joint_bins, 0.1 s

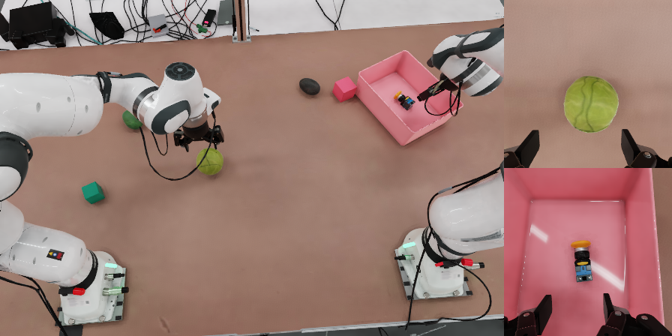R joints -5 6 -9 -141 36 156 -72, 523 -632 128, 29 16 -94, 47 -88 -1, 60. L joints -18 5 -29 -134 2 137 -48, 351 165 148, -2 0 -100, 1 -100 0, 89. Camera -216 18 1115, 45 -1 -89, -7 -100 -2

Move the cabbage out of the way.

128 128 128 128 128 128 128 173 127 129 128 128 129 128 127 254
